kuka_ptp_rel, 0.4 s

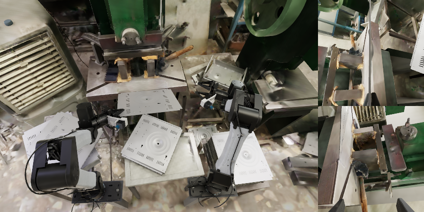R joints -20 128 65 46 -81 -97, 474 -247 120, 48 88 -4, 17 -5 98, 65. L joints 6 83 26 26 51 92, 339 153 132, 62 -72 -32, -48 -2 -87, 2. Camera -123 0 880, 54 -3 -84, -4 -100 1

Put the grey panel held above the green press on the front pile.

R: PTP_REL {A1 0.00, A2 0.17, A3 0.57, A4 -1.06, A5 -0.41, A6 -0.38}
R: GRIP(64.7)
L: PTP_REL {A1 3.28, A2 14.27, A3 7.19, A4 6.76, A5 14.06, A6 4.95}
L: GRIP(0.0)
